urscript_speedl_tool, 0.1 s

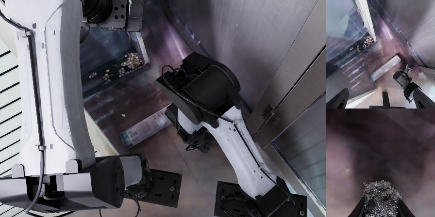R 31 897 238, 14 98 16, 83 -2 -56, 41. L -140 410 354, 6 89 45, 99 0 -14, 95. Camera 912, -10 93 37, 99 11 0

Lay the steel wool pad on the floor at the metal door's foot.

speedl(in_tool([0.030, -0.011, -0.081, 0.00, 0.00, 0.00]), a=5) # right
rq_move(157) # right
speedl(in_tool([0.000, 0.000, 0.000, 0.00, 0.00, 0.00]), a=5) # left
rq_move(0) # left
